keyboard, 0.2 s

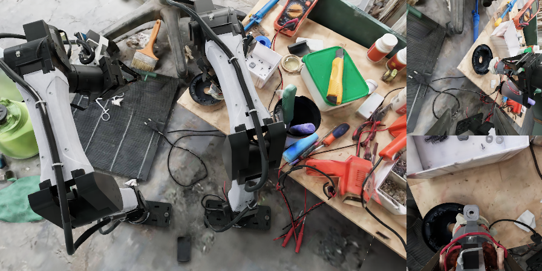R 55 635 384, 19 97 14, 64 -1 -77, 54. L -171 559 334, 63 69 37, 71 -70 8, 46. Camera 842, 1 94 33, 100 -1 0

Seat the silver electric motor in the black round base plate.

R> a19 f6 w9 q2 x10
